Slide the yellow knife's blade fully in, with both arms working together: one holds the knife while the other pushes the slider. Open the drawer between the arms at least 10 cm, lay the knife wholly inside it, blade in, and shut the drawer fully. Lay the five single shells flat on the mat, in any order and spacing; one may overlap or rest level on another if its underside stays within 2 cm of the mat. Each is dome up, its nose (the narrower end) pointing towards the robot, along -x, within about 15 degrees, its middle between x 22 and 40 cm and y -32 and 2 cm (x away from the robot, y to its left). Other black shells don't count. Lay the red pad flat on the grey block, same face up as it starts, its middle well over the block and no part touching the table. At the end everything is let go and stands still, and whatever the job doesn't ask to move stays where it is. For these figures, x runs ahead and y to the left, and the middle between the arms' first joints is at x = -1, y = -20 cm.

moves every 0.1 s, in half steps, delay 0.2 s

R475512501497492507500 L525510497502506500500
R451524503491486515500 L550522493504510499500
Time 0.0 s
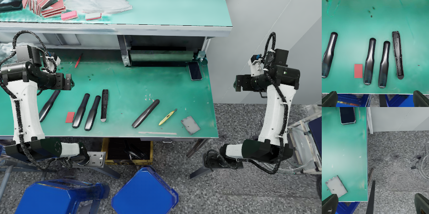C563 R599667363500588547600500499094 L392669361500590544600500501094

R430536505485480524500 L571526491508514500500
R413542507484476529500 L575516490516512499500
R413544506481476533500 L572510496522508500500
R414544502481478533500 L571512500521506498500
R429530500484484528480 L571512504521506498500
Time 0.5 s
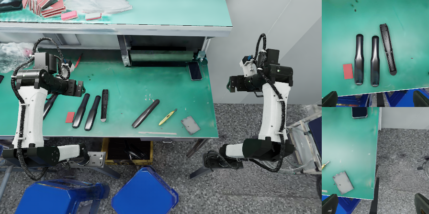C563 R590672364490590541599507509094 L405676358506591542599499488094

R443522499487488524480 L570514508521504496500
R453516501490492520470 L566514507521504496486
R459516500490492518480 L564510506521502496486
R459518500491492517469 L561506510520502494472
R459518500491492517479 L561506510520502494478
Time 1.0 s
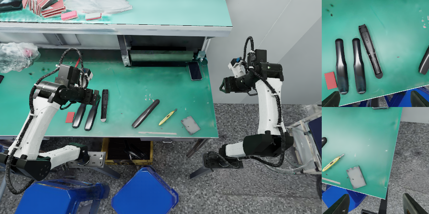C563 R581677365477591533597518518061 L421684355511588546597500476085

R459518500491492517469 L561508510520502492472
R459518500491492517479 L564510508520502492483
R459520502490492518474 L568510509520502490492
R457520502488492518484 L571510510520504490500
R440530503486486522500 L576512509520504490500
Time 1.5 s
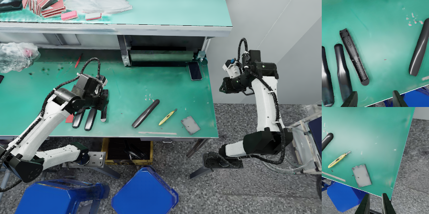C563 R576680365471591528595523522009 L435691353516586548594501466044

R426538502481482525500 L577514511520504490500
R414548500478478528500 L579520511518504489500
R412550501476478530500 L579524513516504489500
R412550501476478530500 L581524514516504489500
R412548501476478530500 L583520514517506487500
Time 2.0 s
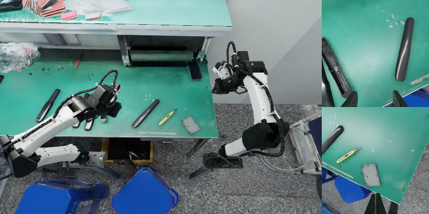C563 R566687366461591516590534529000 L450698350523583551590501457044

R413548499476478530500 L585520513517506485500
R413548497476478530500 L585522513517506485500
R413550495476478530500 L588522511517506485500
R414550493474478528500 L589522511517506485500
R416552494474478528500 L590522509517508485500
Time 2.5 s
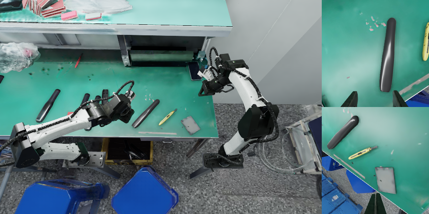C563 R552698368449586498580549534000 L465707348530580552585502448044

R418550492474476528500 L588522509515508485500
R418548494474478528500 L588522509515508485500
R419542496474478528500 L590522509516508483500
R418534500479478526500 L590524507516508483500
R420528501479480526500 L591524505513510484500
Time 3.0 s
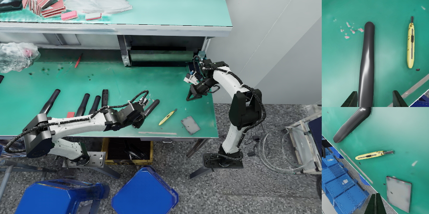C563 R538712368442579477570562535000 L480716347537577552580502440044

R442512497483486523500 L566508509513506486500
R463496493488492518500 L561502510513506486500
R479482492491496515500 L561494510513506484500
R485478493493498513500 L564502508513508486500
R485480493491500513500 L551498508511506488500
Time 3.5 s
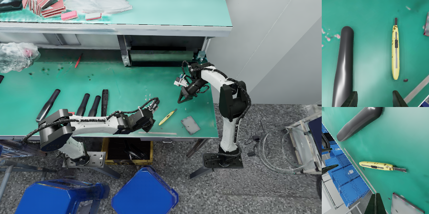C563 R528720369440572466562569537000 L492724345543574551576501435044

R487482491490500510500 L549490510511504488500
R489486492490500508500 L547484511511504488500
R494492491491500504500 L547486509510504490500
R498498489492500500500 L545484511510504490500
R502502490 L547478511511504488500
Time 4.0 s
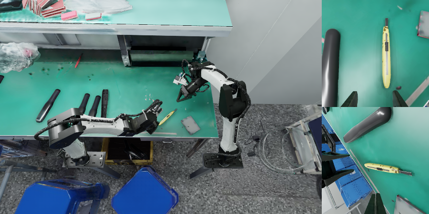C563 R526717369436568465558573537000 L498729344546573551573501432044

R501502494 L547476511511504488500
L547478511511504488500
L543478510510504490500
L537476511510502490500
L532474512508502489500
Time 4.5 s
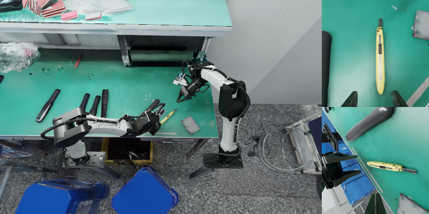C563 R527717368436567463558574534000 L501731344548572550572501430044

L530472514508502489500
L528474514508500491500
L526474513508500491500
L526476513508500491500
L520478510507500493500
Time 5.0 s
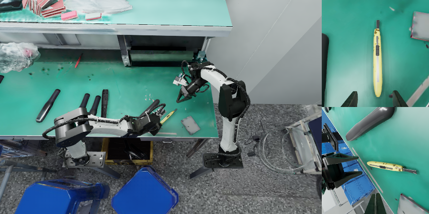C563 R526717368436567463558574535000 L502730344549571551571500430044

L513486507505500495500
L506494503
hold
hold
hold
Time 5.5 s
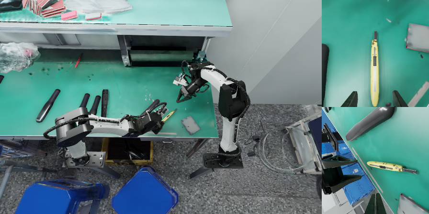C563 R526717368436567463558574535000 L505727345552567553571500430044

hold
L503520505
L505536507
L506546509
L502538509
L501528506
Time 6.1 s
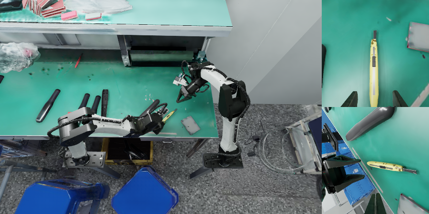C563 R526717368436567463558574535000 L506731346552567553571500430044

L497522504
L494526501
L490530500
L486530499
L482534497
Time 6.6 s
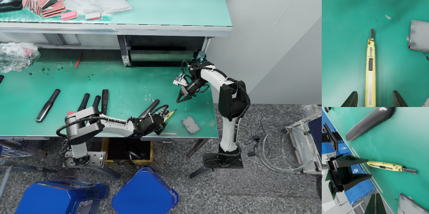C563 R526717368436568463558574535000 L509734347553566553571500429044

L482534497
L480534496497500506500
L482528497497500506500
L482522497
L482520497
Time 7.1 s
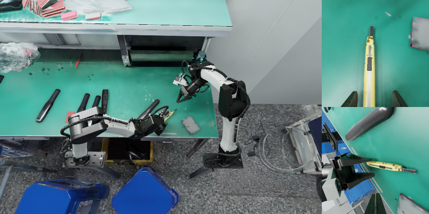C563 R527717368436568463558574535000 L509737347553565553571500429044

L480520496
L480522496497500506500
L482518497
L490510500
L496504501
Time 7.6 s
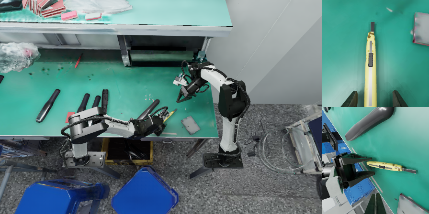C563 R527717368436568463558574535000 L508739346553566553571500429044

L498504502
L498502502
hold
hold
hold
hold
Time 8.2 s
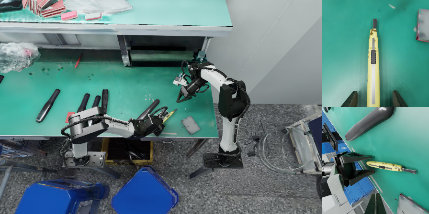C563 R527717368436568463558574535000 L507739347552567553571501430044

L498502498498500500460
L498502500498500500460
L498502500500500500480
L500500500500500500487
L500500500500498500487
L500500500500500500487
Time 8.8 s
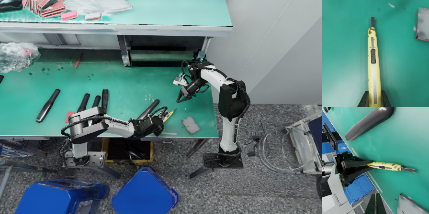C563 R526717368436568463558574535000 L507739346552567553571500429015

R489518492
R477538481
R470548476
R467542483
R470528496507500505500
R478514506509502506500
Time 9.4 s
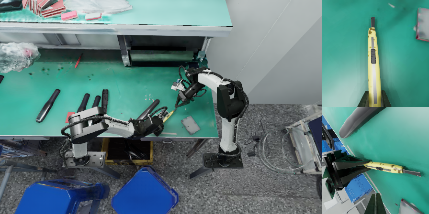C563 R523726362439568460559573533000 L507739346552567553571500429014

R480510506507502505500
R483508503505502505500
R482508500505502505500
R484506499503502505500
R484506499503502505500
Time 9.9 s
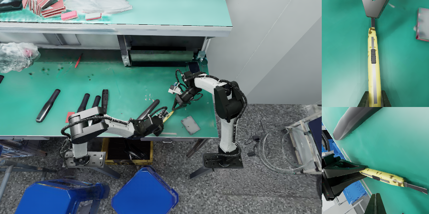C563 R521730361438568461559573535000 L507739346552567553571500429014

R485504501503502507500
R485504501503502507500
R487500502503500507500
R489494504503500507500
R489492504
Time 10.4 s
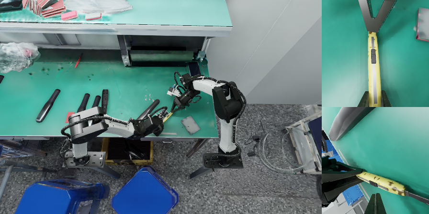C563 R519733360438569462559573535000 L507739346552567553571500429014

R491492504
R493492503
R493492503
R494492501
R494492501
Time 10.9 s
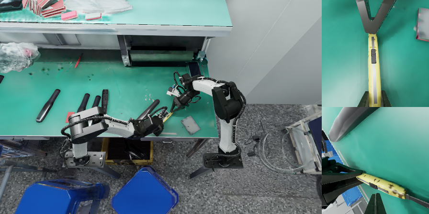C563 R519733360438569462559573536000 L507739346552567553571500429014

R496494501
R498494502
R498496500
hold
hold
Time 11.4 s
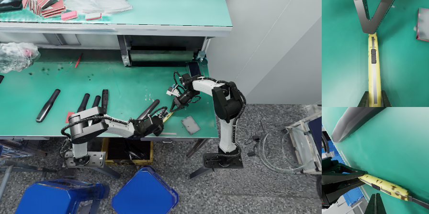C563 R518733360436567462557574536000 L507739346552567553571500429014

R504508499
R507518497
R507526497
R504530499
R504534503
R504538501
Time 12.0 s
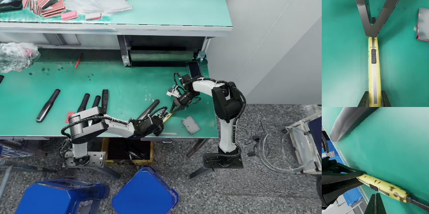C563 R518734360436567462557574536000 L507739347552567553571500429014

R504534499
R504526499
R495518493
R489514484
R484514477
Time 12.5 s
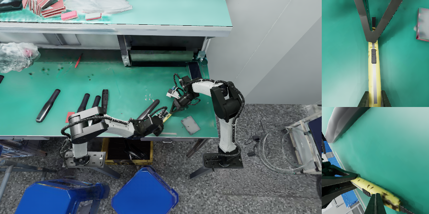C563 R518737360436567463557574537000 L507739347552567553571500429014

R481510474
R483510474
R479510470501498494500
R476510465502498492500
R478510465502498492500
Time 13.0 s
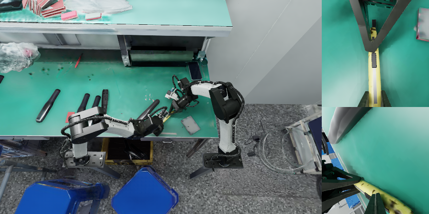C563 R514738357434565463555576534000 L507739347552567553571500429014

R480510466502498492500
R480510466502498492500
R482510466502498492500
R479508461502498492500
R481508462501496494500
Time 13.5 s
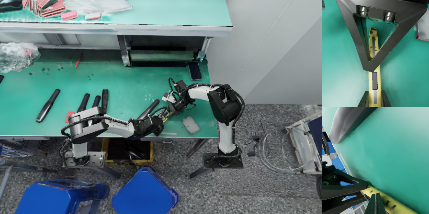C563 R511738353434565463556576534000 L507739347552567553571500429014

R483508462499494496500
R483508464496492497500
R483508462496490497500
R483508462496490497500
R483508462496490497500
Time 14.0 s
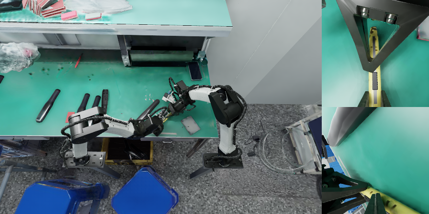C563 R511738353434567467558574534000 L507740347552567553571500430014

R494502476496490497500
R508498491496490497500
R515478497496490497500
R520460502496492497500
R529448516494494499500
R539440530
R548436546
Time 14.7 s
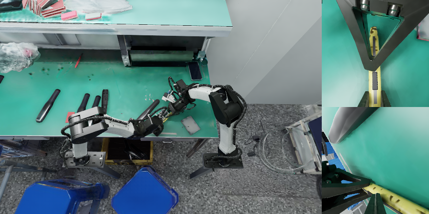C563 R511736353436568464558574535000 L507740347552567553571500430014

R556440546
R558446538
R556452535495494495500
R557458533495494495500
R557460531493494495500
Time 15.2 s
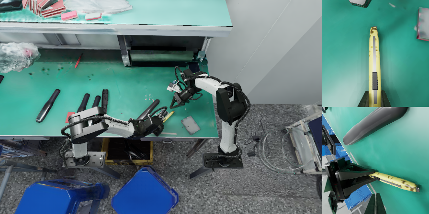C563 R518723363434567466557574536000 L507740347552567553571500430014

R546476515493494495500
R535492501493494493500
R523504488491494492500
R518508491493496493500
R515508495495496493500
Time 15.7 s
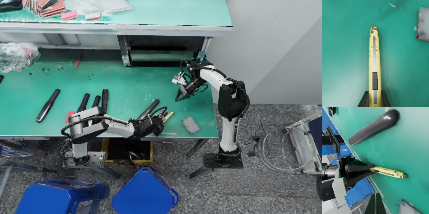C563 R524716369434566465556575536000 L507740347552567553571500430014

R515508499497496493500
R512506500499498494500
R512504502
R510502502
R506500503
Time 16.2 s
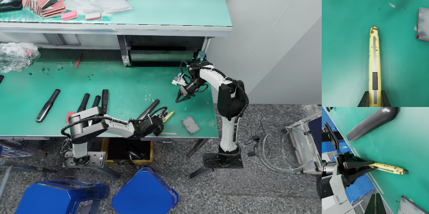C563 R526717368436567462557574535000 L507740347552567553571500430014

hold
hold
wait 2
R514498491507486495500
R530500479514472492500
R547500470521460488500
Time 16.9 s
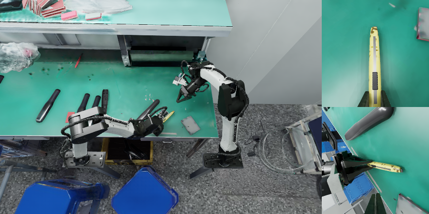C563 R527718368437568462558573536000 L507740347552567553571500430014

R554502464523456486500
R559498460525452485500
R561492459527452485500
R564486455526450481500
R563484451527450479500
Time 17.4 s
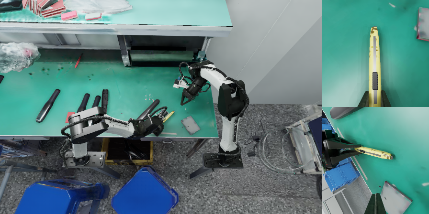C563 R535720365453578457551563559000 L507740347552567553571500430014

R561488449525450476500
R561492447523450476500
R553492447521452476514
R548494452521454476508
R543494457517458477523
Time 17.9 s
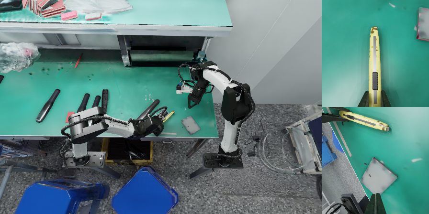C563 R544719359473587460540548578001 L507740347552567553571500430014

R538494463512464478516
R535496466510466480531
R536496464508468481521
R534494464508470481531
R532492463508470481521
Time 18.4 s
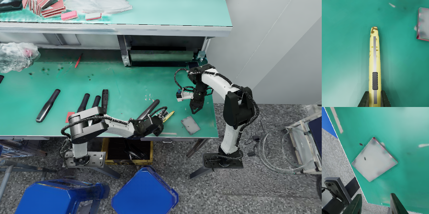C563 R550720355493593463525537589040 L507740347552567553571500430014

R530492463508470481531
R530492463508470481521
R530494463508466479518
R530494461509462477508
R530498459507456475505
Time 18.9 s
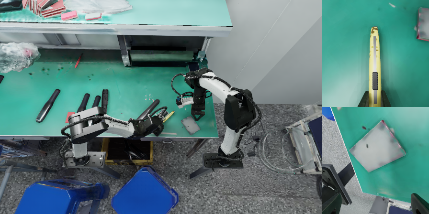C563 R553720350508594466513532594087 L507740347552567553571500430014

R530498459505454473500
R530500459506452471500
R528500461506450471500
R526500460510450471500
R521500463511448474500
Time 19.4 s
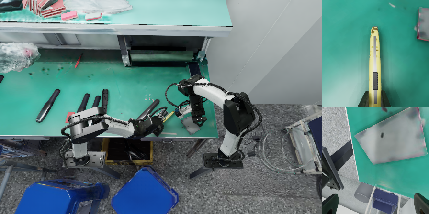C563 R555722344529592473492531595093 L507740347552567553571500430014

R517502467513448476500
R510504471514448478500
R505506474516448481500
R500508478518448483500
R496508479522448490500
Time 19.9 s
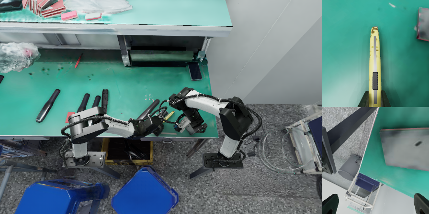C563 R555724334551585489463533587093 L507740347552567553571500430014

R498504489519464496500
R504498499516480499500
R507494507512492500500
R511494508510496500500
R511494504508496500500
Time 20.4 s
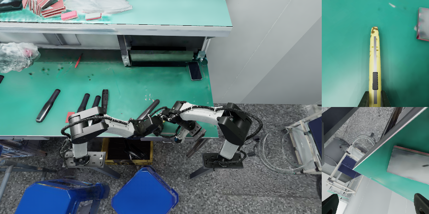C563 R553726331555583505447530579093 L507740347552567553571500430014

R511494504508496500500
R510496502506496501500
R508496502
R504500501
hold
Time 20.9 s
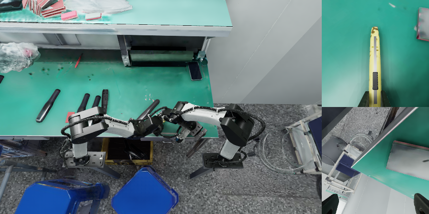C563 R554725331555583509446527579093 L507740347552567553571500430014

hold
hold
hold
R514496489506486499500
R530490479513470498500
R536486472516458499500
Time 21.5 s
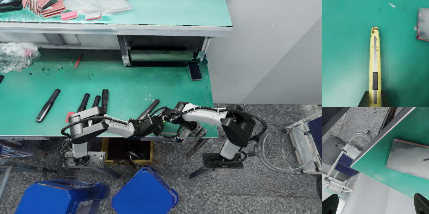C563 R555725332554583510445526579093 L507740347552567553571500430014

R529486475520452502500
R512494480520450502500
R502500480520450502500
R477508481520452504500
R463512481521454506500
